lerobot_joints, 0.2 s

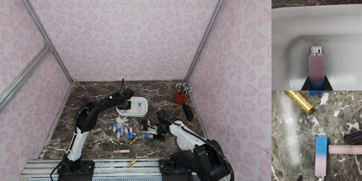R joints 19 70 35 -47 -18 -60, 170 -190 50, 1 33 -94, 99 -15 -4, 37. L joints -38 130 102 -44 -11 -32, 418 19 26, 33 -3 -94, -8 -100 0, 19. Camera -115 -56 885, 64 -1 -77, -1 -100 1
{"right_j1.pos": 19.5, "right_j2.pos": 69.7, "right_j3.pos": 35.1, "right_j4.pos": -47.1, "right_j5.pos": -17.9, "right_j6.pos": -59.9, "right_grip.pos": 39, "left_j1.pos": -38.4, "left_j2.pos": 130.4, "left_j3.pos": 101.8, "left_j4.pos": -44.3, "left_j5.pos": -11.3, "left_j6.pos": -31.7, "left_grip.pos": 20}

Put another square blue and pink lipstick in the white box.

{"right_j1.pos": 20.8, "right_j2.pos": 71.9, "right_j3.pos": 33.2, "right_j4.pos": -40.7, "right_j5.pos": -17.4, "right_j6.pos": -57.6, "right_grip.pos": 40, "left_j1.pos": -38.4, "left_j2.pos": 130.4, "left_j3.pos": 101.8, "left_j4.pos": -44.3, "left_j5.pos": -11.3, "left_j6.pos": -31.7, "left_grip.pos": 0}
